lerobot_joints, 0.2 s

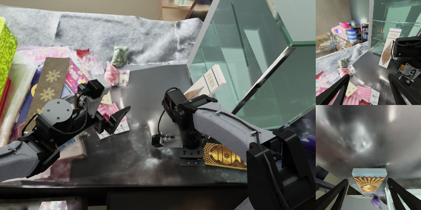R joints 24 99 59 -60 16 -57, 240 -249 27, -6 -31 -95, 99 -14 -1, 91. L joints -40 96 39 48 10 -2, 344 -9 161, 63 -76 -16, -76 -65 4, 89. Camera -11 3 830, 44 -17 -88, -6 -99 15
{"right_j1.pos": 23.7, "right_j2.pos": 98.6, "right_j3.pos": 59.2, "right_j4.pos": -60.4, "right_j5.pos": 16.0, "right_j6.pos": -56.7, "right_grip.pos": 99, "left_j1.pos": -39.7, "left_j2.pos": 96.2, "left_j3.pos": 39.2, "left_j4.pos": 48.4, "left_j5.pos": 10.2, "left_j6.pos": -1.8, "left_grip.pos": 97}

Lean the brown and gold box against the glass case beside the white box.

{"right_j1.pos": 23.0, "right_j2.pos": 101.6, "right_j3.pos": 56.1, "right_j4.pos": -53.9, "right_j5.pos": 16.9, "right_j6.pos": -58.5, "right_grip.pos": 100, "left_j1.pos": -39.7, "left_j2.pos": 96.2, "left_j3.pos": 39.2, "left_j4.pos": 48.4, "left_j5.pos": 10.2, "left_j6.pos": -1.8, "left_grip.pos": 98}
